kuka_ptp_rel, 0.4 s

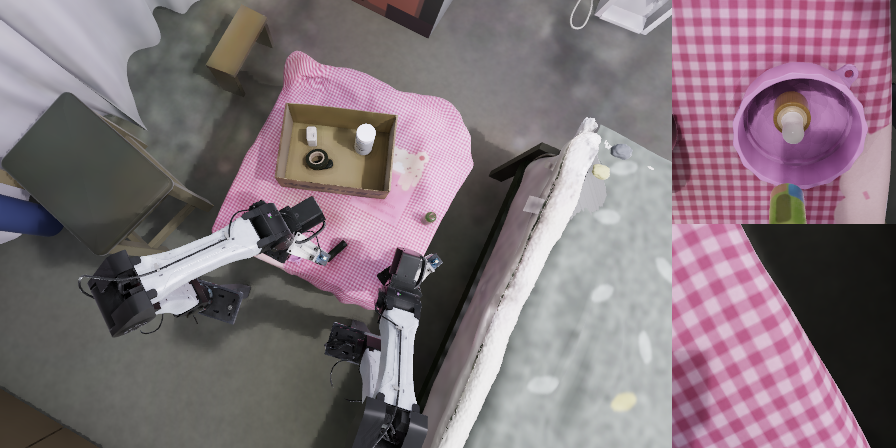R joints 0 68 24 -30 12 36, 203 -267 16, 26 -21 -94, -62 -79 0, 13. L joints -43 92 65 -63 0 58, 203 46 90, 0 1 -100, -98 18 0, 14. Camera 154 -94 930, 15 4 -99, 29 -96 0

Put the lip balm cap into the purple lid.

R: PTP_REL {A1 -0.08, A2 -0.36, A3 -0.09, A4 0.04, A5 -0.29, A6 -0.06}
R: GRIP(30.1)
L: PTP_REL {A1 0.60, A2 0.77, A3 -3.46, A4 5.88, A5 0.18, A6 3.84}
L: GRIP(0.0)
